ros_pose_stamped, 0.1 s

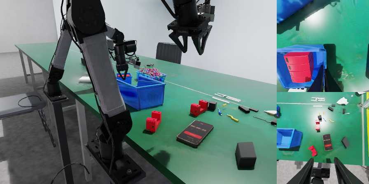R 275 -341 288, 44 4 -90, 7 -100 -1, 53. L 384 228 49, 10 -9 -99, -44 -90 4, 4. Camera -200 -702 361, 56 75 -35, 80 -60 0
right_pose: {position: {x: 0.2750, y: -0.3411, z: 0.2876}, orientation: {x: -0.974, y: -0.031, z: -0.224, w: 0.012}}
right_gripper: {position: 0.0527}
left_pose: {position: {x: 0.3844, y: 0.2279, z: 0.0486}, orientation: {x: 0.972, y: -0.225, z: 0.057, w: 0.034}}
left_gripper: {position: 0.0035}

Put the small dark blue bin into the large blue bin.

right_pose: {position: {x: 0.2730, y: -0.3307, z: 0.2704}, orientation: {x: -0.968, y: -0.140, z: -0.208, w: -0.021}}
right_gripper: {position: 0.0524}
left_pose: {position: {x: 0.3820, y: 0.2215, z: 0.0805}, orientation: {x: 0.974, y: -0.216, z: 0.060, w: 0.036}}
left_gripper: {position: 0.0000}
